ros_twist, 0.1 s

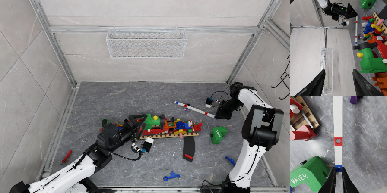R 403 -367 75, 8 23 -97, 89 -46 -4, 14. L 258 63 262, 67 -74 -10, -9 6 -99, 61. Camera -120 65 888, 64 -1 -77, 0 -100 1

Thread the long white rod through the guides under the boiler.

right_twist: {linear: {x: -0.051, y: 0.022, z: 0.059}, angular: {x: -0.01, y: 0.01, z: 0.68}}
right_gripper: {position: 0.000}
left_twist: {linear: {x: 0.000, y: 0.000, z: 0.000}, angular: {x: 0.00, y: 0.00, z: 0.00}}
left_gripper: {position: 0.061}
